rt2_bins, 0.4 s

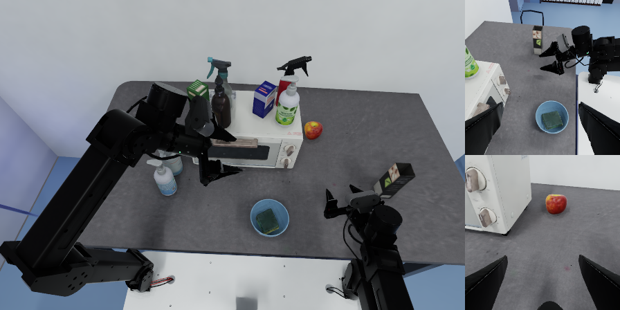R 254 -283 113, 92 19 -33, 20 -98 0, 77. L 202 47 370, 13 -84 -53, -99 -16 -1, 79. Camera -125 41 845, 56 1 -83, 3 -100 1

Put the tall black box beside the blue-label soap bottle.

0 127 90 131 128 130 116 41 128 128 128 128 128 128 33
